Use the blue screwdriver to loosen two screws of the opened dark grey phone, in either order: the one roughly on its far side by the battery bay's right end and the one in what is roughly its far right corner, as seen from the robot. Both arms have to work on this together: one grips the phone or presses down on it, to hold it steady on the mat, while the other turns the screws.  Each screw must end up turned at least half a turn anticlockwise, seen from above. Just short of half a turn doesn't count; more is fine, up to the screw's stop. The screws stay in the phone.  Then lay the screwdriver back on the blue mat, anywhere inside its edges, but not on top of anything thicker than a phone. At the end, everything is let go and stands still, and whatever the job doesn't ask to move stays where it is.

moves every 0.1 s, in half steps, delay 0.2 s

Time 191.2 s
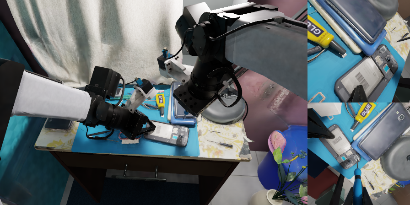C553 R517606327493598517580495560012 L496632330572568516555458428000

R478522505486660527490 L487518494495496509500
R479524506486660527490 L487518494495496509500
R481526508485660524490 L487518494495496509500
R481526510485660524490 L487518497495496509500
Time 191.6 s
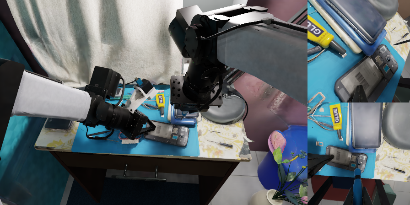C553 R515607327493598516599509489012 L496632330572568516555458428000

R481526513488658524490 L485518496495496509500
R485528511488656524490 L485518496495496509500
R487528513489638520490 L485518496495496509500
R489528514492620516490 L487518494495496509500
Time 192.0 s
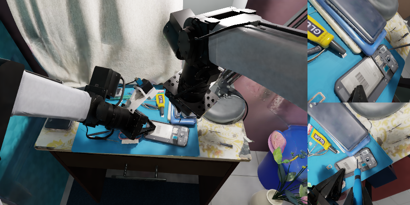C553 R513609327491599514563516424012 L496632330572568516555458428000

R490526512494586511490 L485518496495496509500
R491522511498562506490 L487518494495496509500
R492518509499538502490 L487518494495496509500
R495518506498522499490 L487518497495496509500
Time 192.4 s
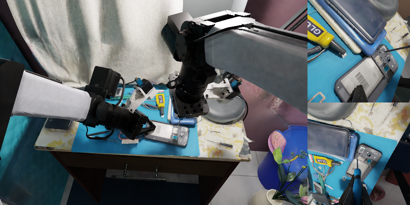C553 R512611327491599514513515402012 L496632330572568516555458428000

R496518505500512497490 L487518497495496509500
R496518507501508496490 L487518497495496509500
R496518507501504496490 L487518494495496509500
R498518506 L485518496495496509500
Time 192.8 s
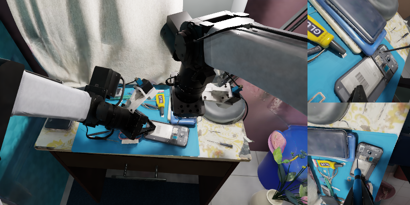C553 R512611328490598515502515401012 L496632330572568516555458428000

R499516504 L485518496495496509500
R502510504 L485518496495496509500
R506504502 L487518494495496509500
R506502499 L487518494495496509500
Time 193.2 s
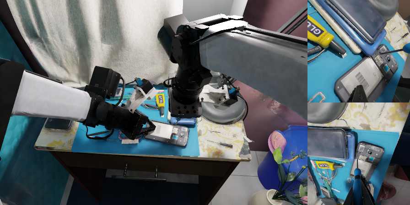C553 R511613328491598515501515401012 L496632330572568516555458428000

R504502498 L487516497495496509500
R504502498 L487518494495496509500
R503502497 L485516496495496509500
R501502496 L487518494495496509500
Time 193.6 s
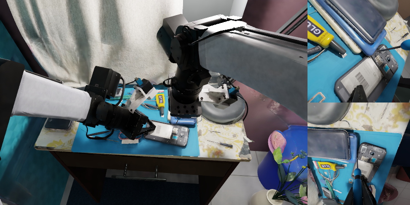C553 R511613329492598516501516401012 L496632330572568516555458428000

R501502496 L485518496495496509500
L487516497495496509500
L487518494495496509500
R500502497 L485518496495496509500
L485518496495496509500
R497502500 L487518494495496509500
R494504501497500500490 L488516495495496509500
R493504502 L485518496495496509500
R492504504 L485518496495496509500
R491498505 L487518494495496509500
R489494507 L487518497495496509500
R491492508 L487518497495496509500
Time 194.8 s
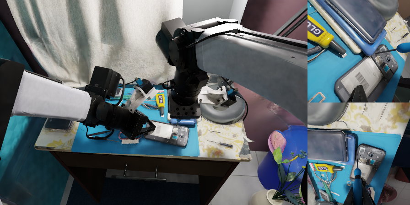C553 R511615328493599515501515401012 L496632330572568516555458428000

R492492506 L487516497495496509500
R492492506 L485516496495496509500
R492492506 L485518496495496509500
R492492506 L487518497495496509500
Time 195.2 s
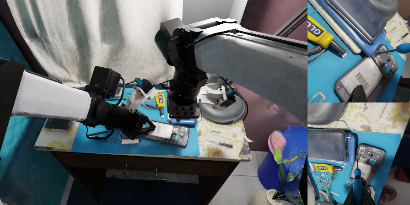C553 R511615329493599514501515401012 L496632330572568516555458428000

R495494506 L487516497495496509500
R497496503 L485518496495496509500
L485518496495496509500
L488516495495496509500
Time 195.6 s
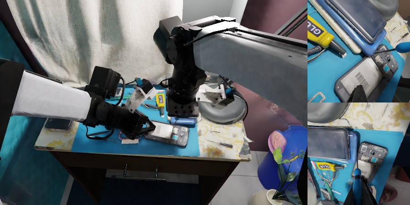C553 R510614329493599515501515401012 L496632330572568516555458428000

L487516497495496509500
L487518497495496509500
R497502500 L487518494495496509500
R497504500 L485518496495496509500
R497504500498500499490 L485518496495496509500
R500504500 L488518495495496509500
R500504500 L485518496495496509500
R501504498 L487516497495496509500
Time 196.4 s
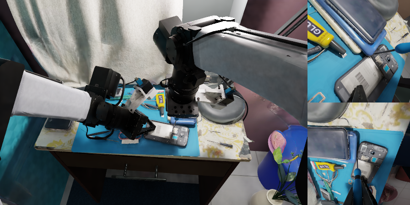C553 R510615329493599515501515401012 L496632330572568516555458428000

R500506497 L488516495495496509500
R500508497498500499490 L487518497495496509500
R500510497 L485518496495496509500
R501512496 L485516496495496509500
R501512496497500497490 L485518496495496509500
R501512496 L487518494495496509500
R501512496 L487518494495496509500
R501512496 L487518494495496509500
R501512496 L485518496495496509500
R501512496 L487516497495496509500
R501512496 L487518494495496509500
R501512496 L487518494495496509500
R501512496 L485518496495496509500
R503510497 L487516497495496509500
R503510497 L487518494495496509500
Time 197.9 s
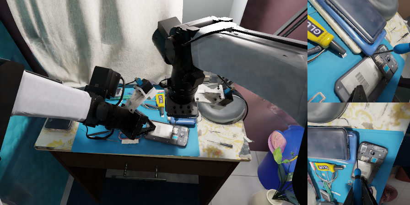C553 R510615329493599514501514401012 L496632330572568516555458428000

R502512494498476496490 L487518494495496509500
R504512493499450492490 L485518496495496509500
R505512491503410487490 L485518496495496509500
R506512489504378483490 L485518496495496509500
R509512489507356479490 L485518496495496509500
R510512488506346477490 L487516497495496509500
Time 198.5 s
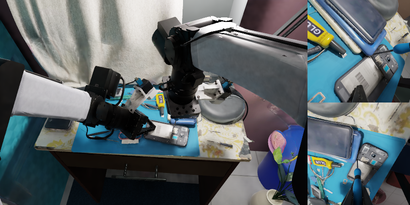C553 R510615329494599514524515404012 L496632330572568516555458428000

R513514487506340477490 L487518494495496509500
R513512490506338477490 L485518496495496509500
R514512493506336477490 L487516497495496509500
R514512493507336479490 L487516497495496509500
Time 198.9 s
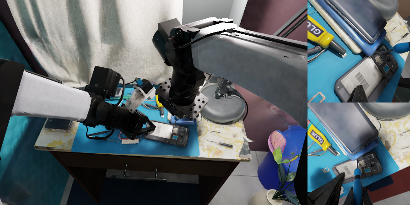C553 R510615329495599513582512444012 L496632330572568516555458428000

R514512496507336479490 L487518494495496509500
R513512497507336479490 L485518496495496509500
R511512499507336479490 L485518496495496509500
R508510499507336479490 L485518496495496509500
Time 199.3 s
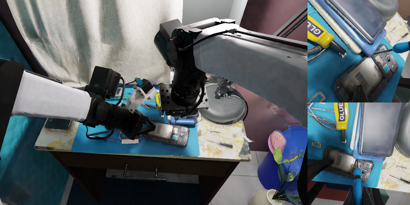C553 R511615329496599513598501518012 L496632330572568516555458428000

R507510501507336479490 L485518496495496509500
R506510502507336479490 L487516497495496509500
R503510503505336478490 L485518496495496509500
R500510503505336478490 L485518496495496509500
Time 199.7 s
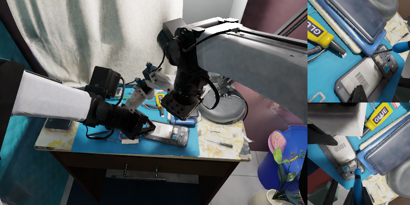C553 R512615330497599514558490581012 L496632330572568516555458428000

R499510504504336480490 L487516497495496509500
R499510504504336480490 L487516497495496509500
R497510503504358483490 L487518494495496509500
R497510500501380486490 L485518496495496509500
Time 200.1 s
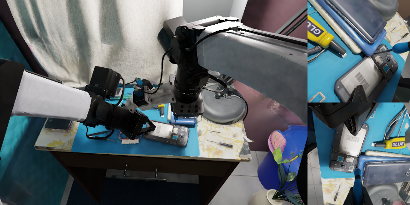C553 R512615331497599515484485597012 L496632330572568516555458428000

R498510499499420492490 L487518494495496509500
R501510498498452496490 L487518494495496509500
R503510497497474500490 L485518496495496509500
R503512497497486500490 L485516496495496509500
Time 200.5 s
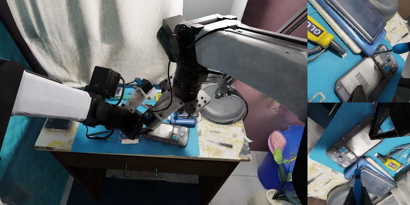C553 R511615331496599515436486575012 L496632330572568516555458428000

R503512497496492502490 L487518494495496509500
R503512497496494502490 L487518497495496509500
R503512497496496502490 L485518496495496509500
R503510497496496502490 L487518494495496509500
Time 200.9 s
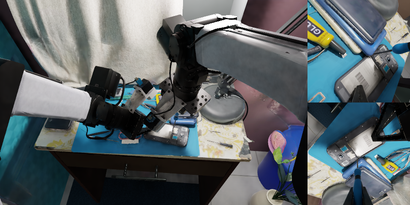C553 R511615331496599515431486571012 L496632330572568516555458428000

R504492495502496504490 L487516497495496509500
R504472495506496505490 L485518496495496509500
R504454495511496509490 L485518496495496509500
R505438494515498510490 L485518496495496509500
R504428493517498511490 L488502495495496509500
R503420497520498511490 L490488497495496509500
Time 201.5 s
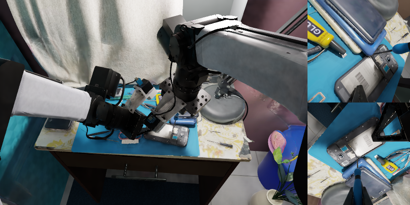C553 R511615331496599516430486570012 L496632330572568516555458428000

R503432497515500513490 L494452498494496508500
R503450497510502513490 L498416499494494508500
R502464494503506518490 L498402499481480505514
R499470492501510524490 L507392504468468497507
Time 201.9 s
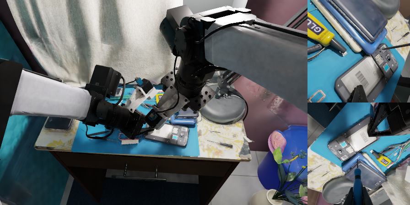C553 R511609331494598521430481569012 L495632329569571514558458430000

R499470489499518530490 L511400509458456494500
R496468489498522534490 L512412507451450490500
R491462492498526537490 L513422500446448489505
R489458494499526538490 L513424497446446489505
